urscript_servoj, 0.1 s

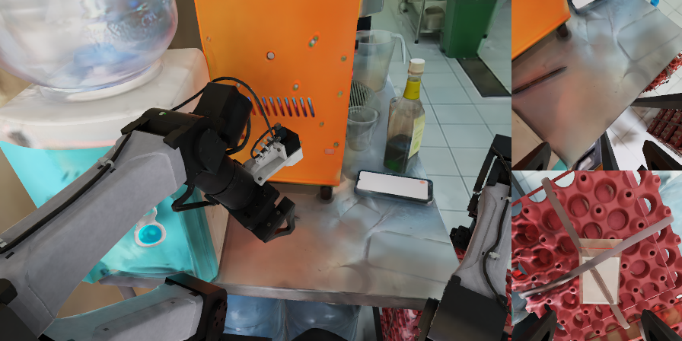R joints -28 169 108 -14 0 -1, 449 -411 -248, 22 -12 -97, -47 -88 0, 81. L joints -18 41 43 -60 15 22, 168 75 163, 40 -39 -83, -70 -72 0, 87. Camera -248 6 565, 78 16 -60, 14 -99 -8
servoj([-0.4947, 2.9581, 1.8929, -0.2431, 0.0001, -0.0137]) # right
rq_move(31) # right
servoj([-0.3202, 0.7083, 0.7442, -1.0439, 0.2614, 0.3869]) # left
rq_move(15) # left

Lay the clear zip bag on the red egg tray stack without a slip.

servoj([-0.4945, 2.9265, 1.8912, -0.2486, 0.0034, -0.0143]) # right
rq_move(29) # right
rq_move(13) # left
